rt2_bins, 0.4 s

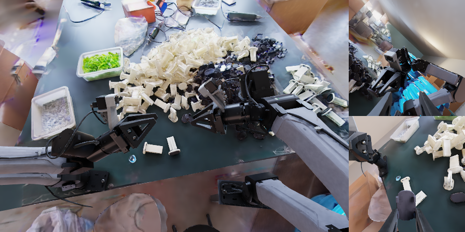R 186 -108 193, 2 90 -44, 85 -25 -46, 27. L 134 12 279, 42 -85 31, -73 -11 67, 39. Camera -44 -80 628, 48 8 -87, 8 -100 -5

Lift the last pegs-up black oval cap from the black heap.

0 121 141 155 167 145 116 194 132 119 126 130 128 128 147
